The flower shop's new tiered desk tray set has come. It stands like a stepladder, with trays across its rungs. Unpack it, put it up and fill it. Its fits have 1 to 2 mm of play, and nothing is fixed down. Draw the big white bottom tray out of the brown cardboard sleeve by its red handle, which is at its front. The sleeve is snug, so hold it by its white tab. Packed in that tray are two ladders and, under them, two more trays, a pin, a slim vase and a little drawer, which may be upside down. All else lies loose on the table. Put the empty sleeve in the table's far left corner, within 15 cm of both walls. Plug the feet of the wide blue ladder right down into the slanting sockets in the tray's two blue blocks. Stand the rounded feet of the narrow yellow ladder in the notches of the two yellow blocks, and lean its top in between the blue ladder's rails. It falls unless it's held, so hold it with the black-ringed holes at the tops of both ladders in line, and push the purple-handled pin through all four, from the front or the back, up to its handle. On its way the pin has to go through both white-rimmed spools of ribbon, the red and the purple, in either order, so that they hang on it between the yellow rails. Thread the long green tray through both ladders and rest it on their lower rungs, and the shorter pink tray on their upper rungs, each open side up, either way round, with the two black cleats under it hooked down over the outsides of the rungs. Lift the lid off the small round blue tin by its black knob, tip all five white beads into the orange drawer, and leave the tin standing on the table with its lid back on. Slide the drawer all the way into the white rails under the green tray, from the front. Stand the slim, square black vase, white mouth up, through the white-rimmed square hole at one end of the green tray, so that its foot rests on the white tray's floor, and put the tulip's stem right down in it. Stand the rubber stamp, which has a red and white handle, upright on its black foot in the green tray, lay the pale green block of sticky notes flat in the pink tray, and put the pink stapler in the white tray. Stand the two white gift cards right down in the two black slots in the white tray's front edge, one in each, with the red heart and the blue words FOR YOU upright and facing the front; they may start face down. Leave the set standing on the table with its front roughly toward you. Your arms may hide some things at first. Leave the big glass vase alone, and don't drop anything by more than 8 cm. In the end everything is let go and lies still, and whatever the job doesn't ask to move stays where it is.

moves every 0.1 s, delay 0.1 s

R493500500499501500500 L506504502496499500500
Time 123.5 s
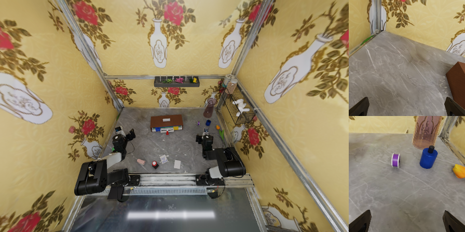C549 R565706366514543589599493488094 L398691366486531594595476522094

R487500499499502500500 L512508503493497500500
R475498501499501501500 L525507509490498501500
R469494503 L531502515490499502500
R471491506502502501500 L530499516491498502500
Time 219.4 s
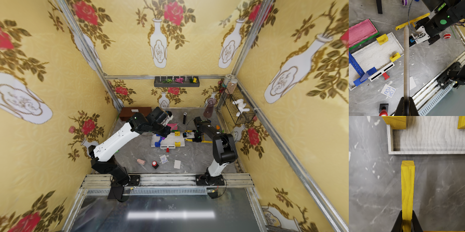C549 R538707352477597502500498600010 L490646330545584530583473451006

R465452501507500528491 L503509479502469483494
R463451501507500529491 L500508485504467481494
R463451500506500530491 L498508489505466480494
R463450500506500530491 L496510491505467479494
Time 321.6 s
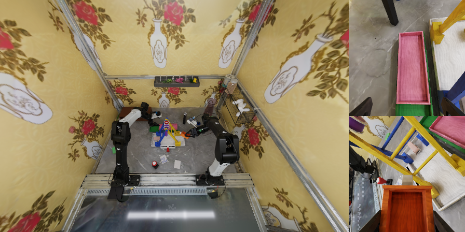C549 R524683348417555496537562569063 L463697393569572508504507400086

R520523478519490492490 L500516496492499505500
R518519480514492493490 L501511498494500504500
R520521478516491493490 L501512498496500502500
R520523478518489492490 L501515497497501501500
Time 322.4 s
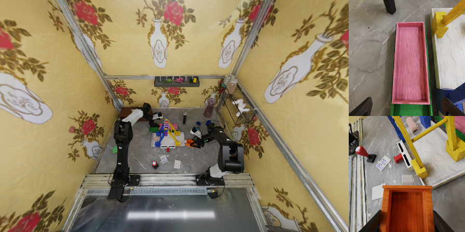C549 R534695338422563503531533589063 L463701393566575506505503400086

R518521477514490493490 L501517495496501500500
R519523476517489492490 L501511497
R516520477512491493490 L501509496
R516521475513490493490 L501509496
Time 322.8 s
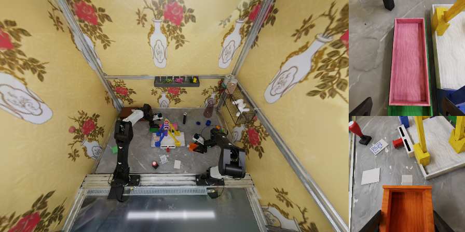C549 R539702332426566508526517595063 L463703393566575505505502400086

R517521477513490493490 L501509496
R515519477509493494490 L501508496
R513518480508493494490 L501506497
R511517484508494495490 L501502497
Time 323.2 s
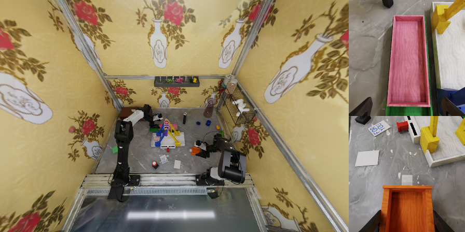C549 R544708328428568513520503598063 L463706392565576503505500400086

R509514485505496496490 L501500498
R505515487502496497490 L501499498
R502514490500497498490 L501498499
R501515490497498499490 L501498499
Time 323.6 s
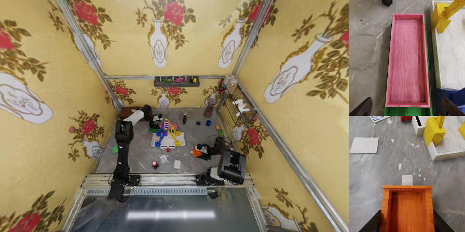C549 R546712327430569517517493598063 L462706392565576503505500400086

R501514488495499499490 L501498499
R500513488494499500490 L501498500
R499512488494500500490 L501498500
R499512487493500500490
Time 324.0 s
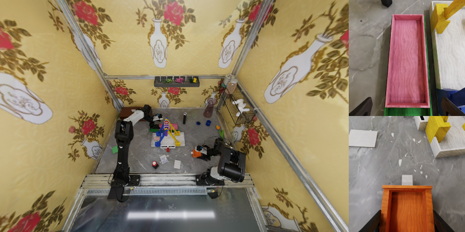C549 R546715326430569517516493598063 L463706392566575503505500400086

R498512487492500501490
R499509488492500501490
R499506488493500501490
R499503488494500500490
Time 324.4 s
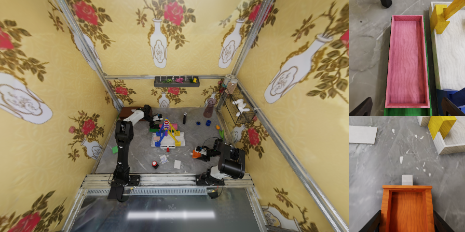C549 R546718326430569516516493598063 L463706392566575503504500400086

R498503487493500500490
R498502487493500500490
R498502488493500500490
R498501488493500501490
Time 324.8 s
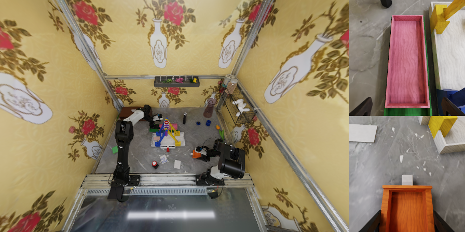C549 R546718325430570515516494599063 L463706392566575503504500400086

R498501489494500501490
R498501491495500501490
R499500495497500500490
hold
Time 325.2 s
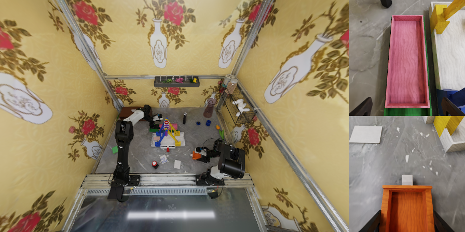C549 R546718323430570512516499599063 L463706392566575503504500400086

hold
hold
hold
R500500501500500500522 L501508502501500500500
R500500501500500500522 L502517503502500500500
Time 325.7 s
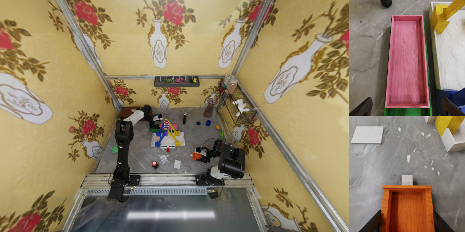C549 R546718322430570512516499599065 L463706392566575503504500400086

R500500501500500500519 L502526501
L501533498499500501500
R499490500500500501500 L501526500
R499481498498500501500 L500517502
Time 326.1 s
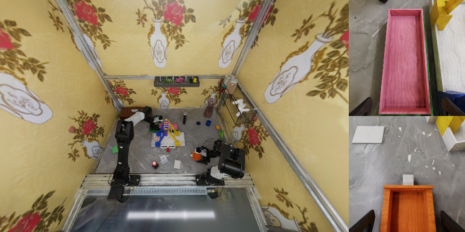C549 R546718322430570511516500599084 L464712391566575502504499400086

R500474501500500500500 L499510502
R501471504502500500500 L499508501
R500480502 L499508500
R499489500 L499508500
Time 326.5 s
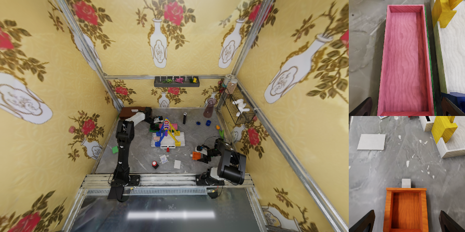C549 R546711323430571512516498599084 L464713392566575503504500400086

R502495508500505502500 L498507500
R506496518502509502500 L499506500
R512496532505516502500 L499505500
R517495544508521503500 L499503500
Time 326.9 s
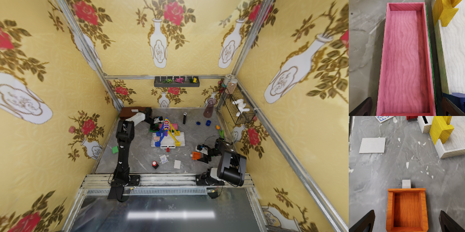C549 R547711324431571514522501598084 L464714392566575502504500400086

R520493552510524504500
R522492557511526504500
R516492546510520504500
R518491546510520504500
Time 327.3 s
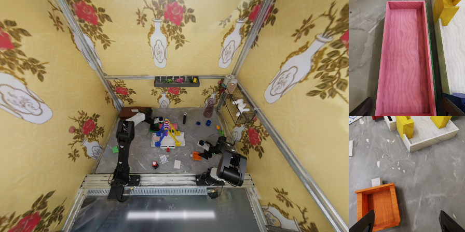C549 R553710336436570533543496590084 L464714392566575502504500400086

R519491548510522505500
R516493539509518505500
R516493541510519505500
R518493544511521505500
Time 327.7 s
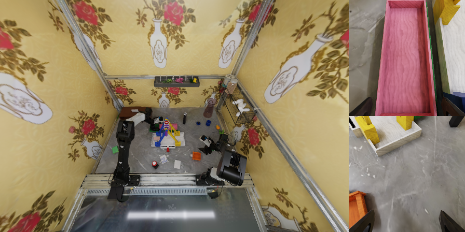C549 R557710345442567547559495580084 L464714392565576502504500400086

R522493550512524505500
R526492554513526504500
R529491556513528503486
R529489556514528502486
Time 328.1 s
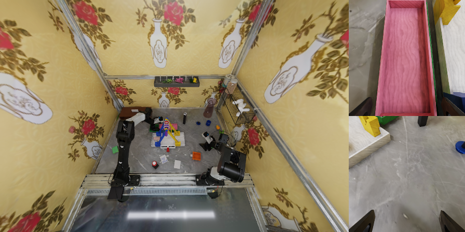C549 R563712356453562562578496563078 L463714392565576502504500400086

R530487556514529502493
R531486556515529502500
R531485555515530501500
R531484553516530501500
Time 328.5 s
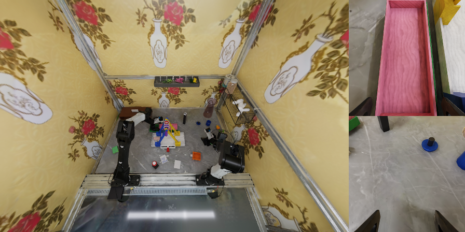C549 R570714368469559574592497540071 L463714392565576502504500400086

R532481553517530501500
R533478555517530501500
R533475555518529500500
R530473552518527500500
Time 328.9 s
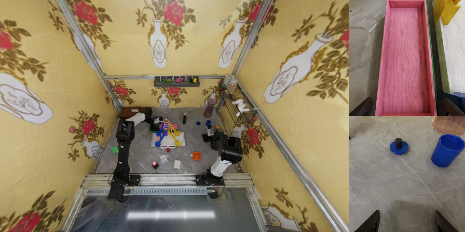C549 R576717379489557582599498515071 L463714392565576502504500400086

R525475542517523499500
R521476535516519499500
R518477531515516499500
R516477529514513499500
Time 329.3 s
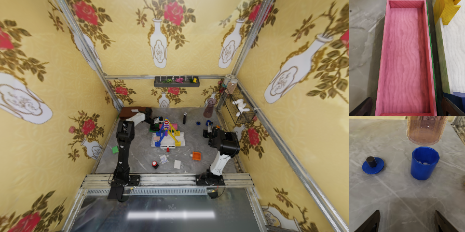C549 R581717386504553585600498496071 L463714392565576502504500400086

R513477527514511499500
R511478525513509499500
R509479523512508498500
R508480523512507498500
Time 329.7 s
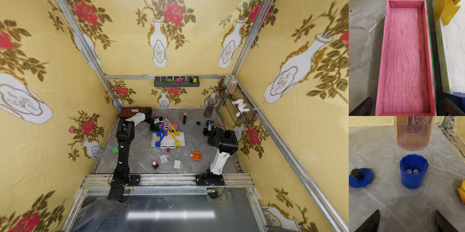C549 R583717390511551585599499487071 L463714392565576502504500400086

R507480522512507498500
R506480520512505498500
R505479517512504498500
R505478515511503498500
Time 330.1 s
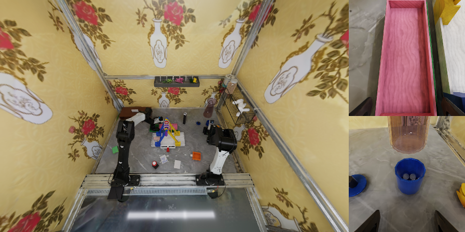C549 R584718392515550585599499483071 L463714392565576502504500400086

R504478515511502498500
R503479515511502498500
R503480514511501498500
R502481512510501498500
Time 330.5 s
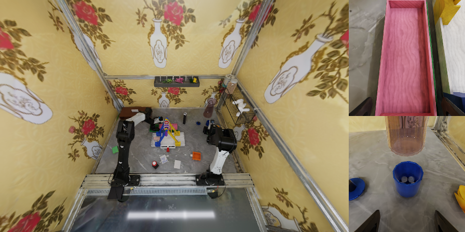C549 R585716394516548586598500482071 L463714392565576502504500400086

R502484509508501498500
R501487507506500498500
R501491505504500499500
R501496502
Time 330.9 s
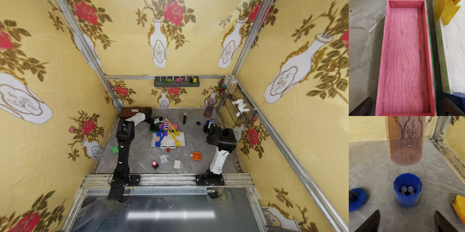C549 R585712396517542589598499481071 L463714392565576502504500400086

hold
hold
R500502499
R500502499
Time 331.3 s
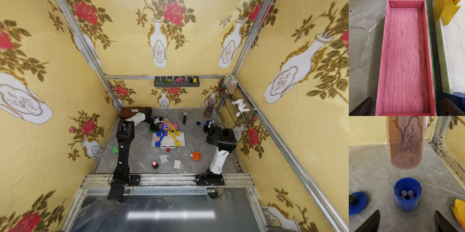C549 R585712396517541589598499481071 L463714392565576502504500400086

R500502499
R500502499
R500502499
R500502499
hold
R500502499
R500502499
R500502499
R500502499
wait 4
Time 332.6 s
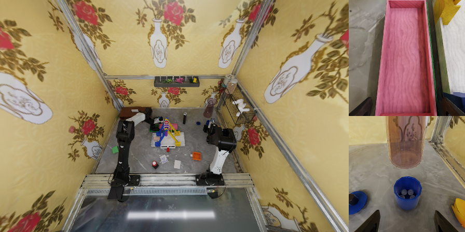C549 R585712396517542589598499481071 L463714392565576502504500400086

R502503507 L500500500500500499460
R505507513 L500500500500500499460
R507511522 L499500500500500500460
R507512527 L500500499500500500460
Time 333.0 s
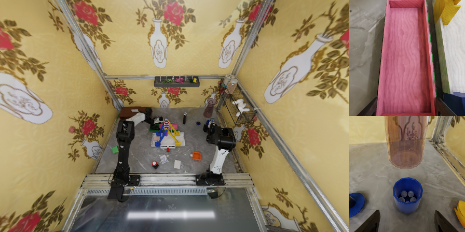C549 R586715400517542589598499481071 L464714392565576502504500400069

R507510526 L499491499502500499460
R507508524 L499482498503500499490
R505504514 L499472497505501499490
R504502506 L499461496506501498490
